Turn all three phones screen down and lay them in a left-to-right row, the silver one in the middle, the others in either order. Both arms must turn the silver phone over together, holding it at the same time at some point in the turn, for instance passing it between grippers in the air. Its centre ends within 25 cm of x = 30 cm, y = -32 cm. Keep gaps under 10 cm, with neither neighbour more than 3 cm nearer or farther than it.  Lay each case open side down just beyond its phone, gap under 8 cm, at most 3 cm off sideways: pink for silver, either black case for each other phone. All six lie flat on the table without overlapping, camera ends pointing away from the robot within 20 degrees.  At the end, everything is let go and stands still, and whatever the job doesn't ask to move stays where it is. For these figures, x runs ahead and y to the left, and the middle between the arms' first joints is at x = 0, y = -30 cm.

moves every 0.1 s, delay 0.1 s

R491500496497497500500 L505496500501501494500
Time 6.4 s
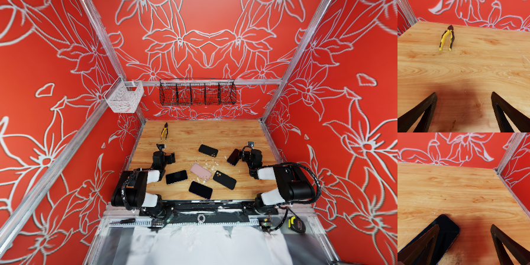C550 R588702378508544589600491495094 L440705373503552585600492502095

R482499492494494500500 L510492499503502488500
R460496483488486500500 L524481498504506474500
R441493477483480500500 L536470498506509462500
R425494470477475498500 L548457498505514449500
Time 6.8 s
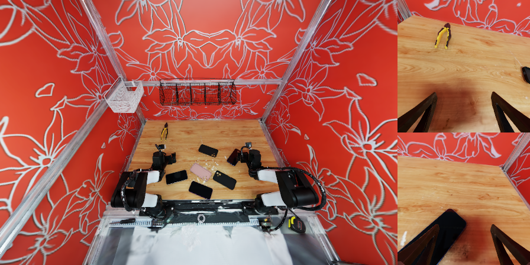C550 R578701374498551586599491507094 L445703372514549586597475499095

R419500462471473495500 L556453497503518442500
R418508454466472492500 L562448495497524439500
R421511449464473489500 L566442495494528438500
R424511448465474486500 L567438495488533441500
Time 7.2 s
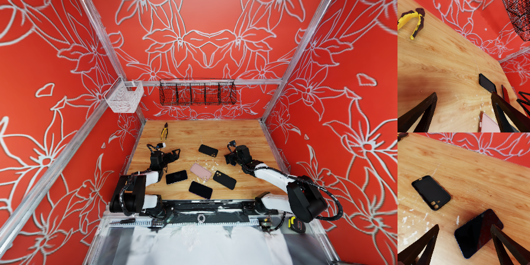C550 R548695365474569568590492543094 L460694371550534580567426489095

R426512447465474483500 L567432496486536445500
R428511446467475480500 L564431494483538453500
R429509447469475479500 L561434490482540460500
R438516450473478478500 L547447488484534471500
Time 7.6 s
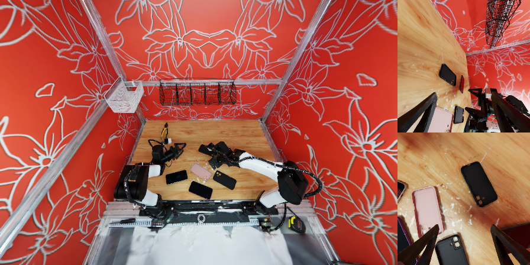C550 R518696352470588536571495570094 L479679372583512555519402493095

R447524453475480478500 L535459488487528480500
R477532465482488482500 L520473489492518489500
R499535476488494487500 L511481493497511494500
R513524485493498492500 L506487497500507497500
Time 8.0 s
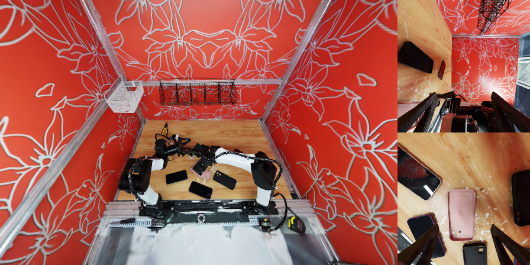C550 R502703342479597515557499582094 L486671369593503536502400504095

R513514492496500495500 L504489499502504498500
R509509496497500496500 L504489500504503499500
R507507497497500497500 L503490501504503499500
R507506497498500497500 L503491501504502499500
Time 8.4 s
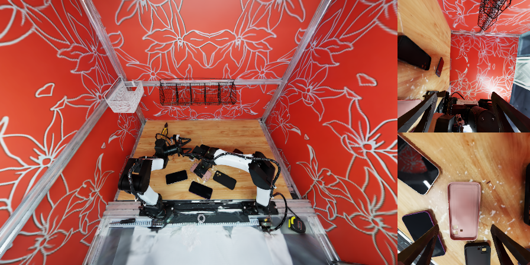C550 R504705341481597514557499582094 L487670369594502534501400504095

R507506497498500497500 L502494501503501499500
R507506497498500497500 L501498500
R506505498498500497500
R505504498498500497500
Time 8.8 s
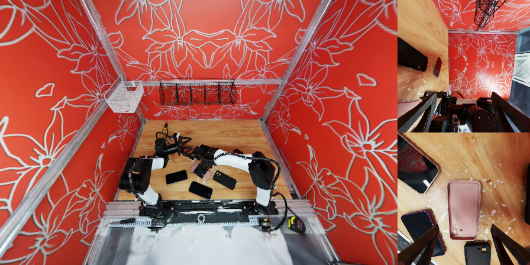C550 R504705341482597513557499582094 L488668369595500533500400501095

R503504498
R501502498
hold
R499498500
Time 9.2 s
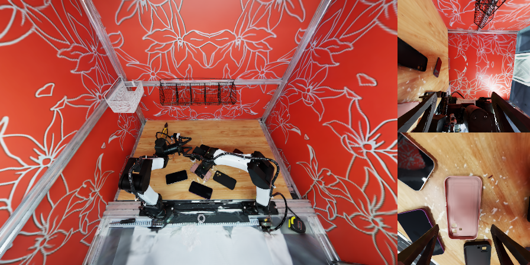C550 R506707340485598512557499582094 L488668369595500533500400501095

R498498501
R498497501
R498498501
R498498501
R498498501
R498498501
R498498501
R497504501
R496511502
R496511501
R497515501
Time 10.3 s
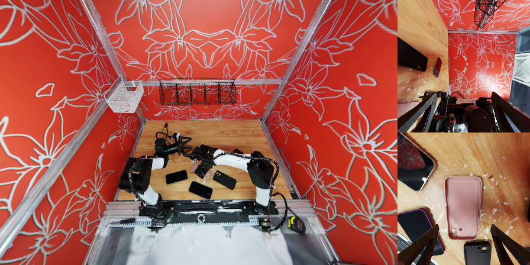C550 R505708340485598512557499582094 L488668369595500533500400501095

R499516499500501501500
R500518498
R502519497
R502517498
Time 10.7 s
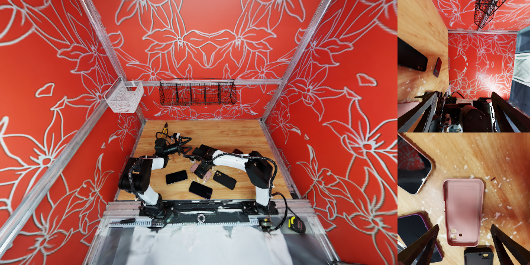C550 R505711341484598512557499582094 L488668369595500533500400501095

R502516498
R503515497
R504515496
R503513497
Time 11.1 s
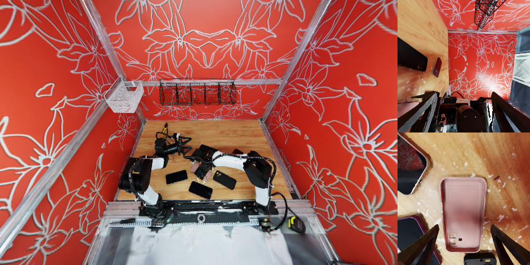C550 R505713340483598512557499582094 L488668369595500533500400501095

R502510497
R502508498
R502508497
R503508497
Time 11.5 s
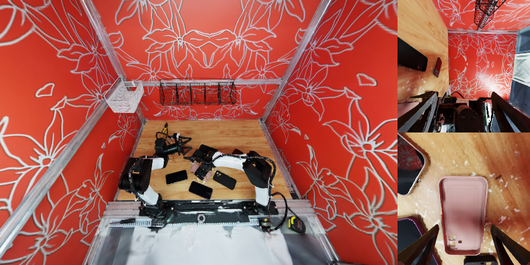C550 R505714340483598512557499582094 L488668369595500533500400501095

R503508497
R503507497
R501504498
hold
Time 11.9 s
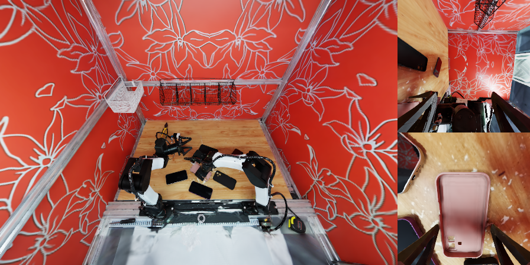C550 R506716340484598512557499582094 L488668369595500533500400501095

hold
R501501500
R501502499
R501502499
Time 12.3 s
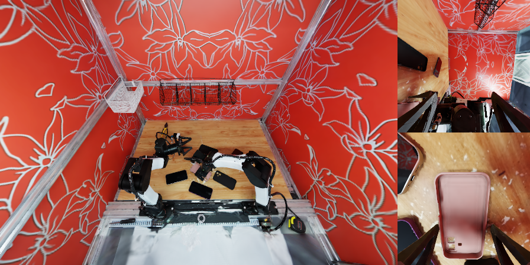C550 R506716340484598512558500582094 L488668369595500533500400501095

hold
hold
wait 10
R501501500500500500470
R501501500500500500470
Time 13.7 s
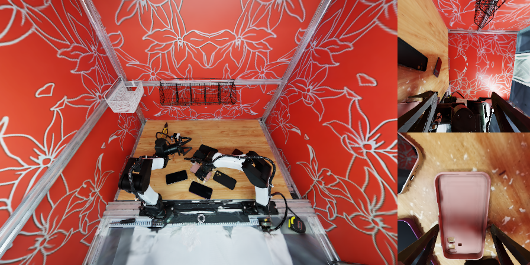C550 R505716340483598512558500582082 L488668369595500533500400501095

R501501500500500499483
R501501499500500499491
R501492499500500499491
R501483500500500499491
R503464502501496505490
R503444506502491511490
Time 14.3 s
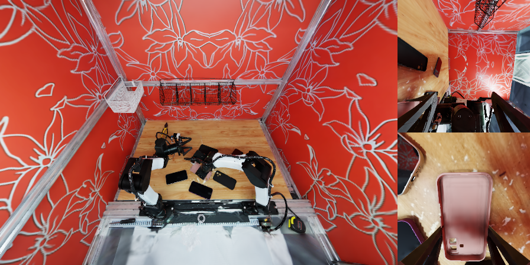C550 R506716339484598512558500582074 L488668369595500533500400501095

R504433513508480524490
R504430520515471536490
R504442522523463540490
R496450523531459542490
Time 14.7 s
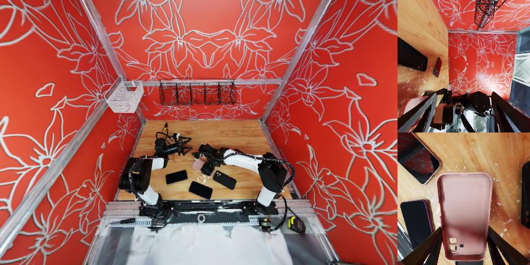C550 R513702343460591512543507590074 L488668369595500533500400501095

R487451524541456542490 L505503496500502500500
R484446526549456542490 L510505492500504500500
R483438527557457540490 L522511483500509500500
R484433528564459539490 L530513476501512500500
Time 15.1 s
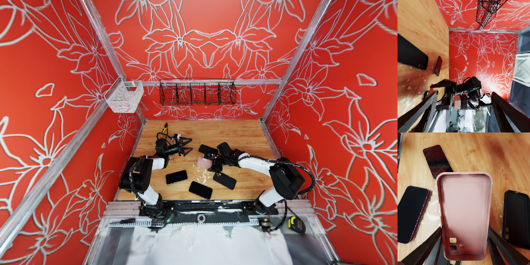C550 R516700349428568515510488599074 L490671367595501530500400504095

R487431526570461536490 L530511476503512500500
R491431524574464534490 L526507478504511499500
R493436523577467529490 L518500486505507499500
R496440520579470525490 L513497490505505499500
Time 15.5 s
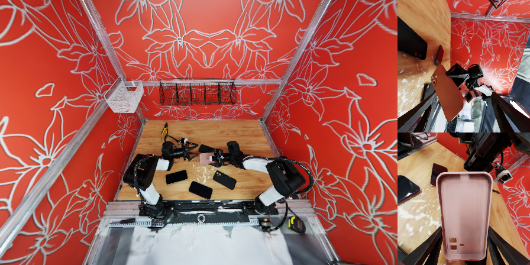C550 R515690357407533518493437577074 L499676360598502518501400506095

R496442516578474521490 L508495494505503499500
R497444513576477519490 L504495497505502499500
R491450510560483514490 L502495499504501499500
R485456510546488511490 L501495500504500499500
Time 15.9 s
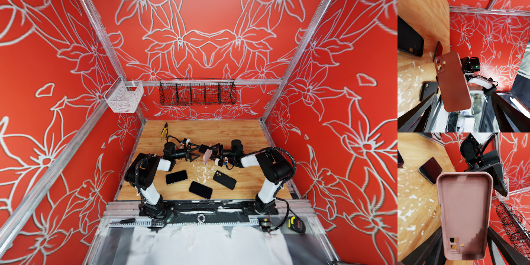C550 R515683363401509510494404527074 L501676359599502516501400505095

R487463506531493508490 L501495500504500499500
R492473504520496506490 L501495500504500499500
R494480502513497504490 L501496500503500499500
R496482502510498503490 L500498500
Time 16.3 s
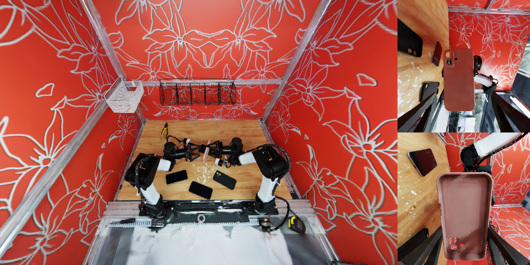C550 R513678364400502506498400508074 L501675359599501516501400503095

R496484503508499502490
R496484503507499502490
R496485503506499502490
R497488502504499502490
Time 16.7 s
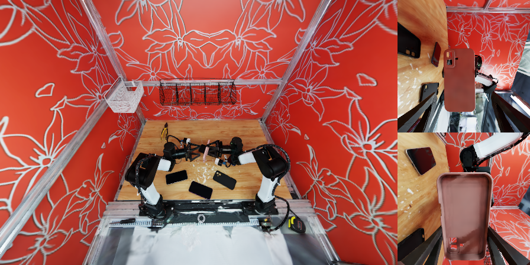C550 R512676365400501505499400503074 L501674359599500516500400501095

R499493500503500501490
R500496500
R500497500
R500498500
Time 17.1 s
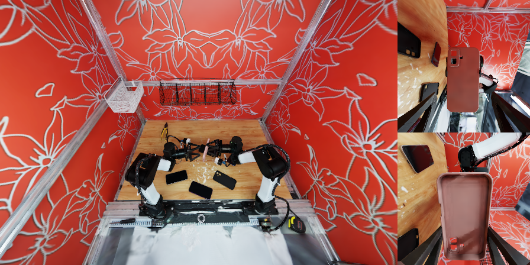C550 R511674365400500505500400501074 L501674359599500516500400501095

R500498500
R501498500
R501498500
hold
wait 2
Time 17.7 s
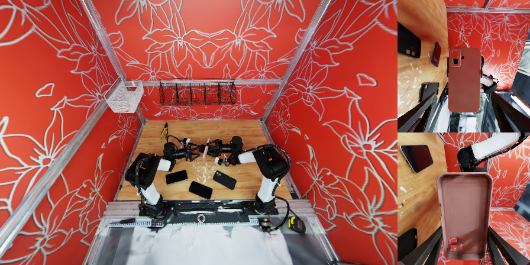C550 R511674365400500505500400500074 L501675359599500516500400501095

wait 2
L507500497
L513500494
L522500490
L526499490501500500500
L522498493
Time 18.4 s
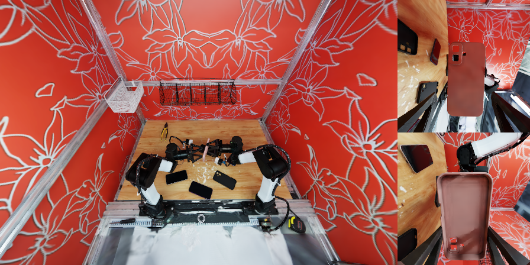C550 R511674365400500505500400500074 L507675355599501513501400502095

L516498497
L508498502502497499500
L504498503502497499500
L502497503502498499469
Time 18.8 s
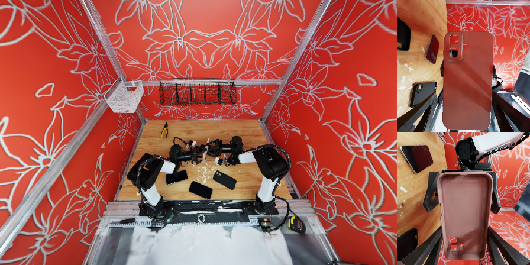C550 R511674365400500505500400500074 L511676354599501514501400503095

L501496501502499499469
L501496500501500500482
R500497500 L502499500500500501490
R500497500501500501521 L502499500500500500490
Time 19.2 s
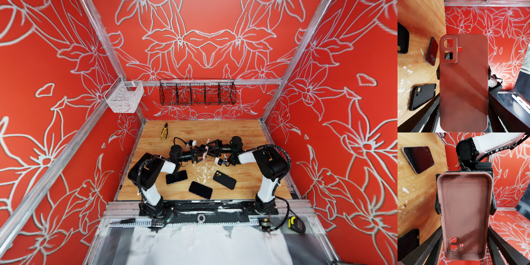C550 R511675364400501504499400502074 L511675354599500515500400500074

R500497500501500501521 L502500500500500500490
R509498497499500501516 L493500503500499501490
R518501494497501500500 L483501507500498502490
R527508485480506496500 L470508518502488510490
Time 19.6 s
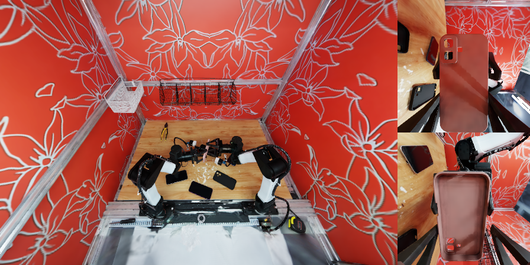C550 R513673364400499505501400501093 L511676355599501516501400502074

R532514478464510493500 L460513528504479518490
R531521471447516489500 L456519534507473531490
R529530471436521485500 L455526538508471541490
R528542472429526480500 L455536541505475552490
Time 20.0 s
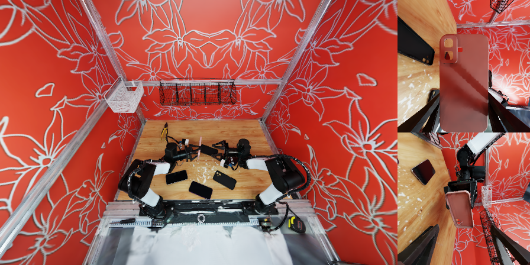C550 R522671355401508514497405531093 L499679364590520539521402501074

R529553472424530477500 L454539543503478558490
R530562468424533473500 L451540540500486563490
R531565464425535470500 L448541534497491566490
R532559461431538467500 L448545529492499568490
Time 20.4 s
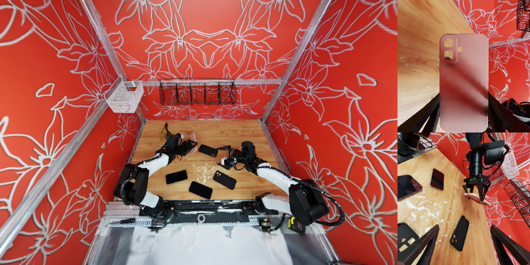C550 R529679347412539527499441581093 L487687379558559556568427507074

R535553460436540464500 L448545523488505569490
R539552458443543460500 L451546518486510564490
R543552456449544457500 L454545513485513558490
R545552458458543455500 L464540503488510540490
